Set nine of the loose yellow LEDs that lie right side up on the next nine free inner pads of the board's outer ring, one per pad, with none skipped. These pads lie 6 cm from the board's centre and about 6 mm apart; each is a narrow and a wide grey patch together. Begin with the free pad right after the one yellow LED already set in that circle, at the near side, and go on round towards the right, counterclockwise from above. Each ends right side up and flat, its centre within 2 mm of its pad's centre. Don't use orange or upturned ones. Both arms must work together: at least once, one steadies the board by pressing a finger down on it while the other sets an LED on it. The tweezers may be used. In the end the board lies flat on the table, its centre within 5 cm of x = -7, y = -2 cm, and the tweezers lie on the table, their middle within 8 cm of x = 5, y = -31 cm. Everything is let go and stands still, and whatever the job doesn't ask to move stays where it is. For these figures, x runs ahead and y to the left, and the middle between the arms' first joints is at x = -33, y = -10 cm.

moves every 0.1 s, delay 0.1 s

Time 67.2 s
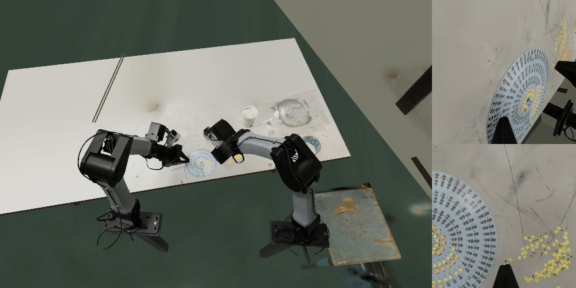C562 R505749372474593526570500571002 L473750365572569506569428501000

R492466505507516506500
R494477501504523504500
R493482497503526504500
R494481498503529504500
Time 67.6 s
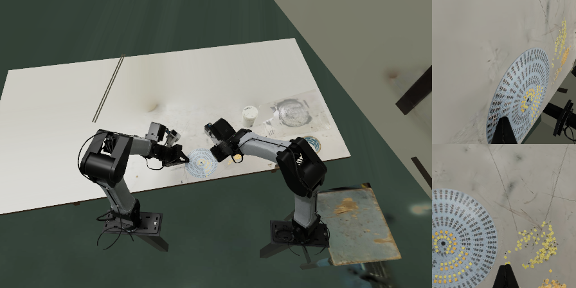C562 R504745371478592532581499559002 L473750365572569506569428501000

R494480499503530504500
R495480499503531504500
R496483497503532504500
R498489494502532503500
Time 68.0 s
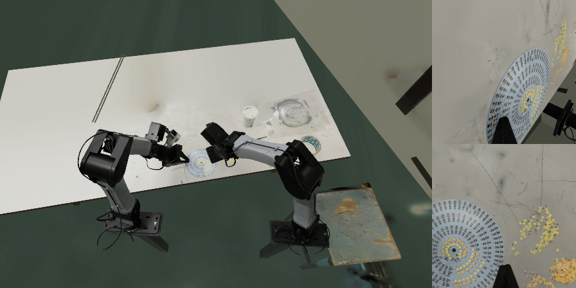C562 R502741369486592537594500535002 L473750365572569506569428501000

R499493493501532502500
R499495492501532501500
R500495492501532501500
R500494491501532501500
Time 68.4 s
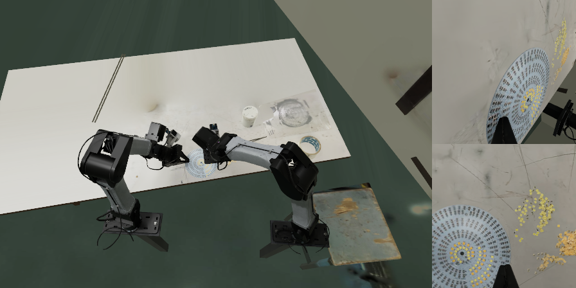C562 R501741365497592538600500508002 L473750365572569506569428501000

R501494490501531501500
R502495490501531501500
R502496489501531500500
R503497489501531499500
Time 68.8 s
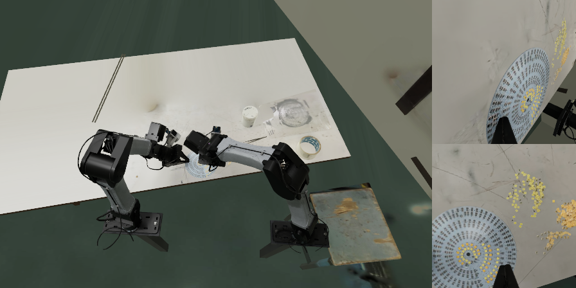C562 R500741361507593536598501479002 L473750365572569506569428501000

R503497489501531499500
R505497489501531499500
R506497489501531499500
R506497490501531498500
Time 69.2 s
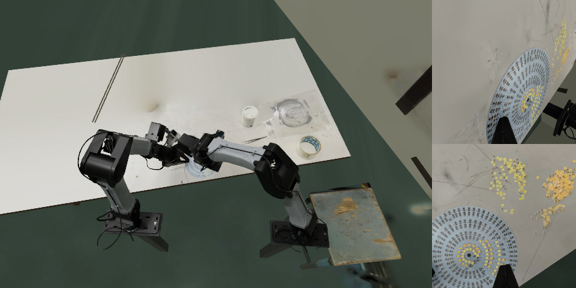C562 R499742358516593531588501452002 L473750365572569506569428501000

R506498490500531498500
R504503489500522498500
R503508488500514498500
R501510487500507498500
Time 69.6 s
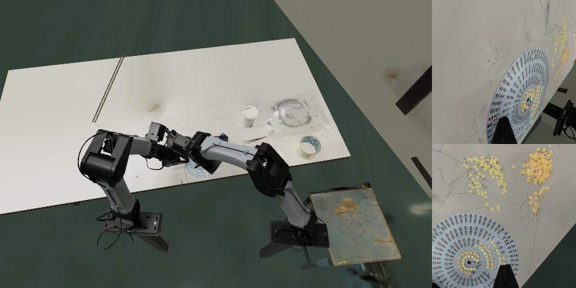C562 R499743357524593527574500433002 L473750365572569506569428501000

R500508490500504499500
R501509492
R502510494
R501512495
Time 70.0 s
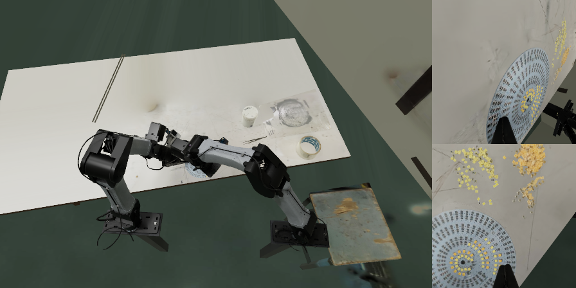C562 R498745355525593527572500431002 L473750365572569506569428501000

R500512495
R500512495
R500511495
R500508496
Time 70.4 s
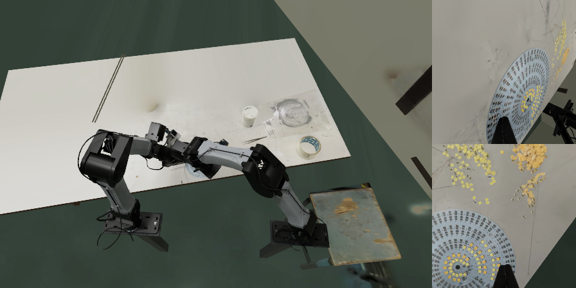C562 R498748355525593526572500431002 L473750365572569506569428501000

R500506496
R501504496
R501504496
R502504495
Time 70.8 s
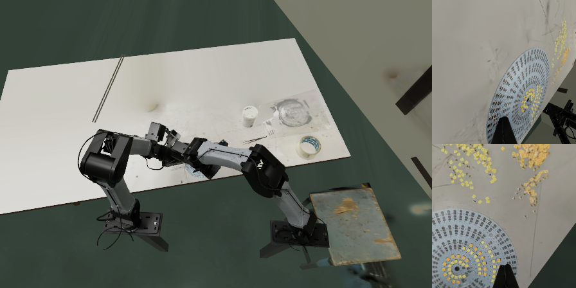C562 R498748355525593527572500431002 L473750365572569506569428501000

R501503495
R501502496
hold
hold
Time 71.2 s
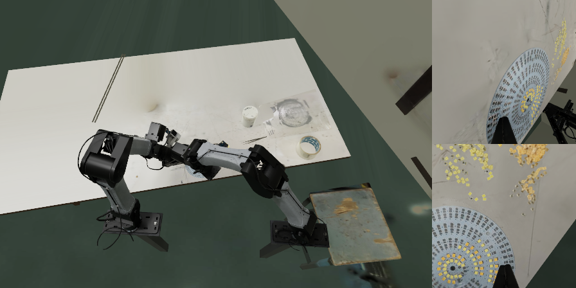C562 R498749354526593526572500431002 L473750365572569506569428501000

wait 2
R500502499
R500503499
R500504498
R499504499
R498504499
R498504500
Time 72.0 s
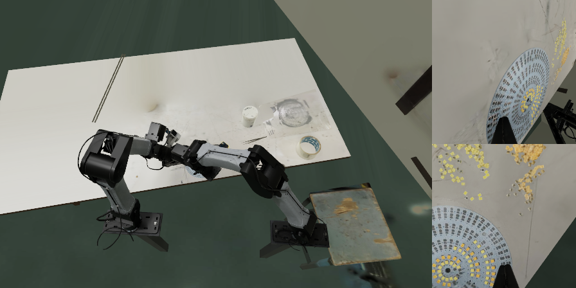C562 R499750353526593526572499430002 L473750365572569506569428501000

R498503500
R498503500
R498502500
R499502500
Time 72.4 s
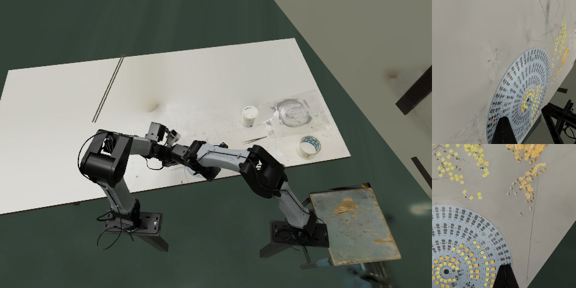C562 R498751353526593526572499430002 L473750365572569506569428501000

hold
hold
hold
hold
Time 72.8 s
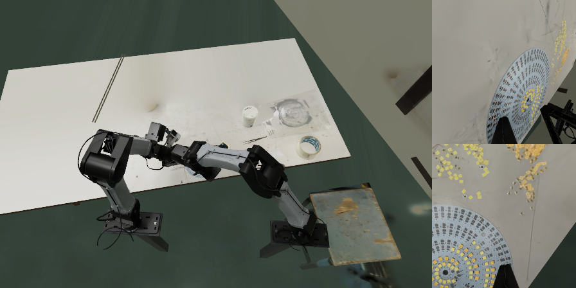C562 R498751353526593526572499430002 L473750365572569506569428501000

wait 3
R500499500500500500523
R499498501500500500523
R496485502502500503514
R493472504504500506500
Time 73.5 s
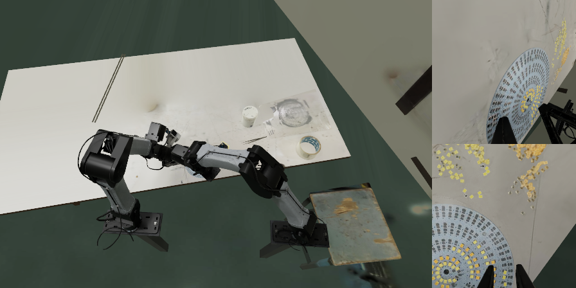C562 R498751353526593526572500430024 L473750365572569506569428501000

R492464505505500509500
R491456506506500510500
R492459508505492509500
R496469509504484506500
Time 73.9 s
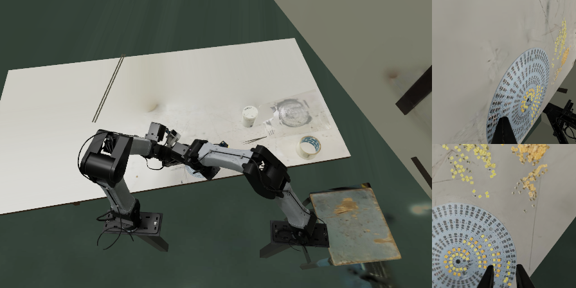C562 R496745354520593529572506431024 L473750365572569506569428501000

R499479511503477503500
R501485514502474501500
R498484517503472501500
R498482521503471502500
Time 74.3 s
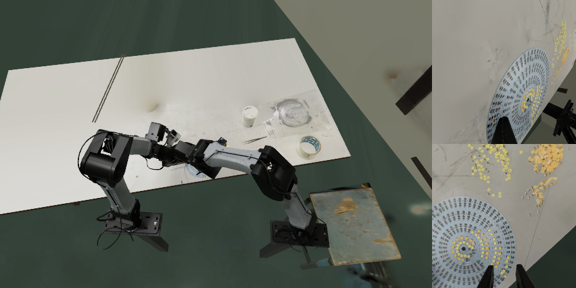C562 R498744355515594532586503449024 L473750365572569506569428501000

R498481522503471503500
R497481523503470503500
R497482523504470503500
R496483522504470503500
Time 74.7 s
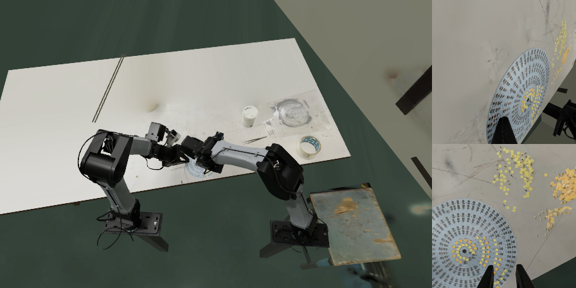C562 R500744359508594534597501474024 L473750365572569506569428501000

R496483522504469503500
R495482522504469504500
R495482523504469504500
R495482522504469504500
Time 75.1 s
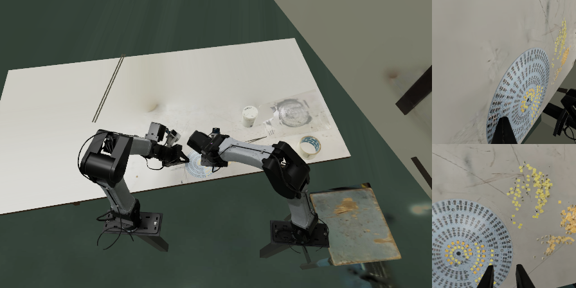C562 R502745363500595532600499502024 L473750365572569506569428501000

R494482521505469504500
R494483520505469504500
R494482519505469504500
R493482519505469504500
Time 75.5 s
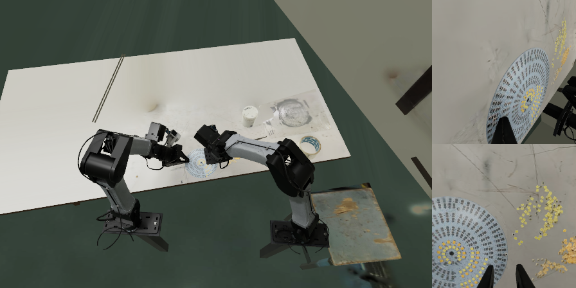C562 R503746367493595530596498529024 L473750365572569506569428501000

R493482517505469504500
R493482516505469505500
R496487514505477505500
R498490512505485506500
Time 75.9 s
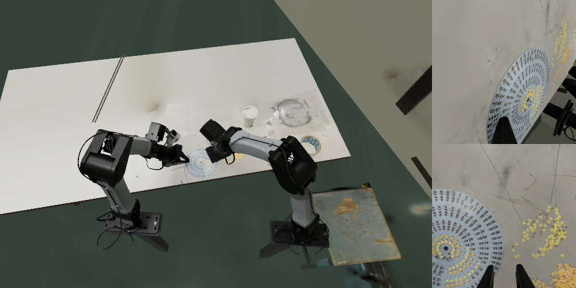C562 R504746370486596525585498553024 L473750365572569506569428501000

R499492511505491506500
R497490511506495506500
R495488512506497507500
R495488512506498507500
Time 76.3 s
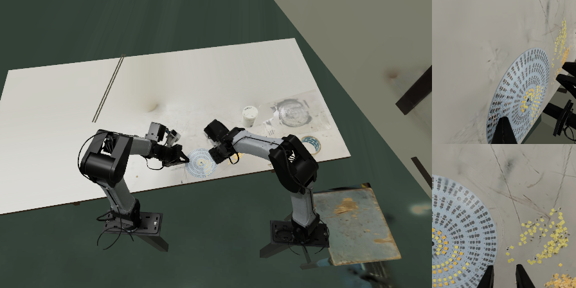C562 R506750370485596524581498559024 L473750365572569506569428501000

R496489512506499506500
R496489512506499506500
R496488512505499506500
R496488512505499506500
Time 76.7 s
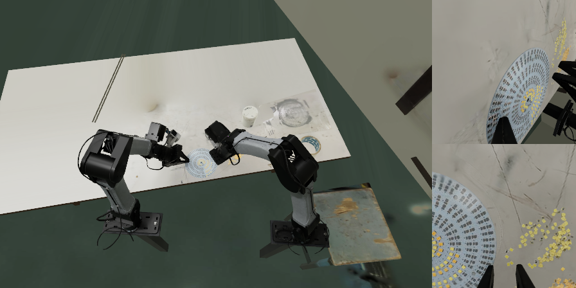C562 R506751370484596525581498559024 L473750365572569506569428501000

R495487512505500506500
R495487510505500506500
R494486510505500505500
R494486510505500505500
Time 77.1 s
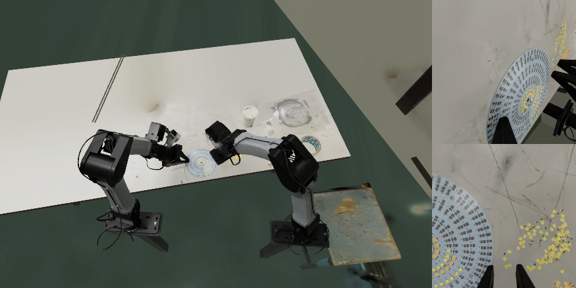C562 R506752370484595525581498559024 L473750365572569506569428501000

R494485510505500505500
R494485510504500505500
R495486509504499505500
R496487508503499504500
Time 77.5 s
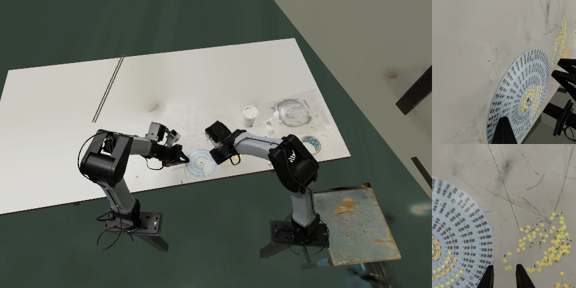C562 R506751371482595526581499559024 L473750365572569506569428501000

R496489506503499503500
R497494503
R498498501
hold
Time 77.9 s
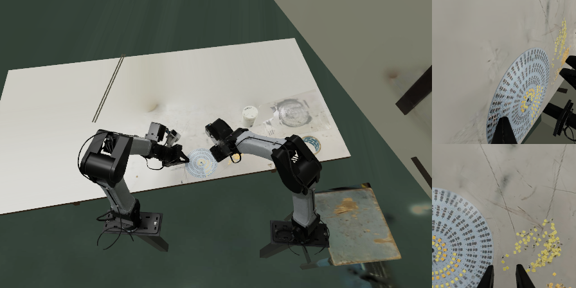C562 R505748373479594528580500559024 L473750365572569506569428501000

hold
R498502502501500501486
R496504503503500502486
R497506502502500502492
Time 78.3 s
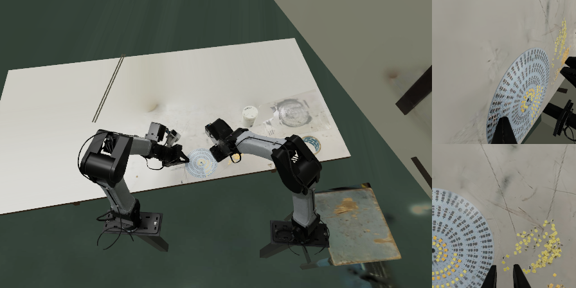C562 R504748373478593530580500560011 L473750365572569506569428501000

R500510499
R503512497499500499500
R503512496498500498500
R503513495498500497500
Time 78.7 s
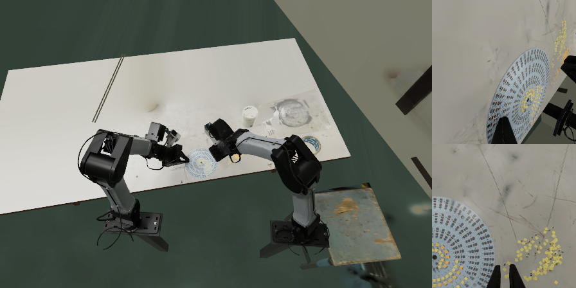C562 R503748374476592531580500560011 L473750365572569506569428501000

R504514495497500497500
R504515495497501497500
R505515495497501497500
R505516495497501497500
R505516495497501497500
R505517495497501497500
R505516495497501497500
R505516495497501497500
R505517494496500496500
R505517494496501496500
R505516495497501497500
R504511496498501498500
R503505497
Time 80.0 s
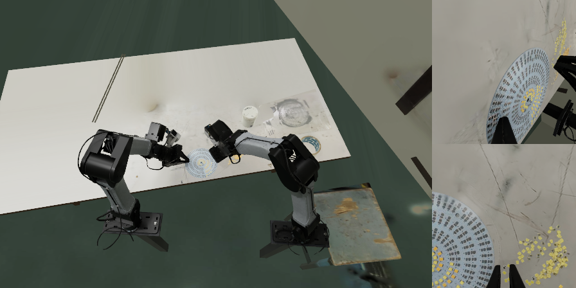C562 R505752373479593529580500560011 L473750365572569506569428501000

hold
hold
hold
R500500500500500500495
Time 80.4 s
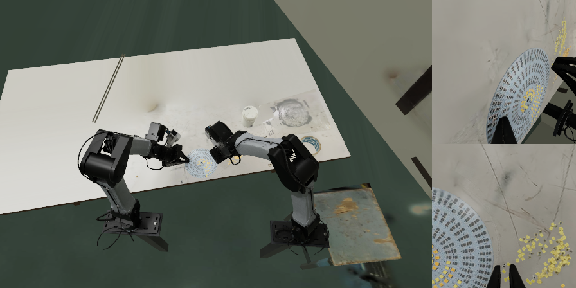C562 R505752373479593529580500559011 L473750365572569506569428501000

R500501500500500500495
R500501500500500499495
R501501500
hold
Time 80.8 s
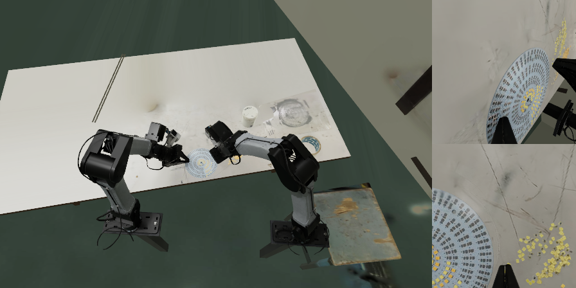C562 R505752373479593529581500559003 L473750365572569506569428501000

hold
R501501500500500499506
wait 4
R499487503502500502500
R496474505505500504500
R495464507507500506500
R493454508509500508500
R493456505508508508500
R493464501505516506500
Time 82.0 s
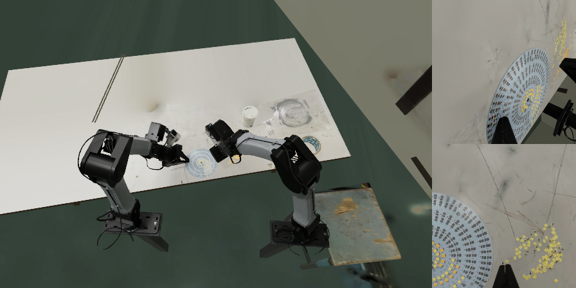C562 R504746374477591533582500558003 L473750365572569506569428501000

R494475495502522504500
R494479492501526503500
R495480492501528503500
R497481492501530503500
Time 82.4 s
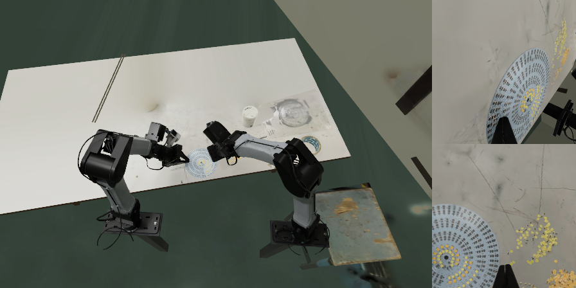C562 R503743371484591538592500539003 L473750365572569506569428501000

R498485490500531503500
R499489489500531502500
R500492487499531502500
R501493486499532501500
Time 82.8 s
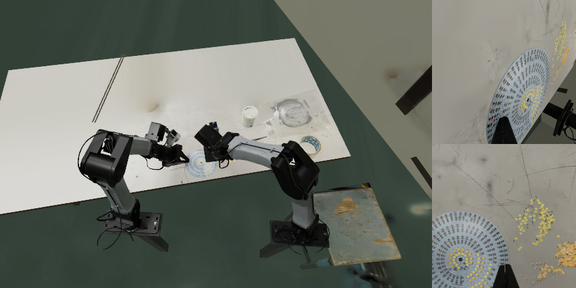C562 R501741367495592540599501512003 L473750365572569506569428501000

R501493485499532501500
R502493485499532501500
R503494484499531500500
R504494485499531500500
